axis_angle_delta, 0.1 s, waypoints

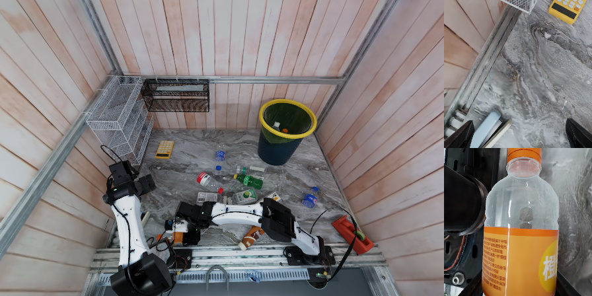R 76 234 29, -23 46 -86, 97 7 -23, 57. L 243 428 181, 48 23 -85, 45 -89 2, 90. Camera -110 87 895, 62 -2 -78, -3 -100 1

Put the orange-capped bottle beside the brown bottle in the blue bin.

right position: 3.2 -2.3 5.2; rotation: 0.86 -0.31 -0.41 1.2; gripper: 1.7
left position: 0.0 0.0 0.0; rotation: 0.92 0.20 0.33 0.5; gripper: 9.1
